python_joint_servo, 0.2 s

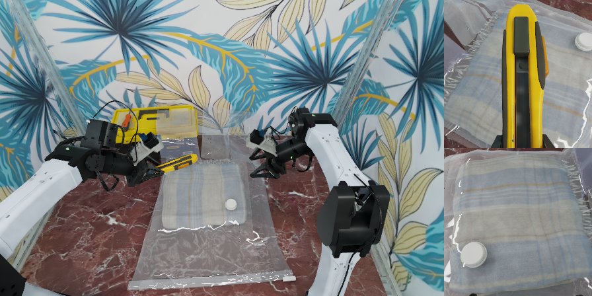R joints 0 111 108 -80 -49 -82, 383 -163 225, 4 76 -65, 100 -5 -1, 65. L joints -11 86 77 -42 38 38, 356 124 237, 34 -71 -62, -90 -44 1, 25. Camera -79 -59 798, 68 -1 -73, 0 -100 1
right.servo_j([0.009, 1.935, 1.890, -1.399, -0.855, -1.426])
right.gripper.move(0.065)
left.servo_j([-0.188, 1.509, 1.347, -0.739, 0.670, 0.664])
left.gripper.move(0.025)

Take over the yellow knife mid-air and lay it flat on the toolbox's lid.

right.servo_j([0.014, 1.916, 1.873, -1.424, -0.876, -1.455])
left.servo_j([-0.140, 1.471, 1.325, -0.642, 0.525, 0.475])
left.gripper.move(0.000)
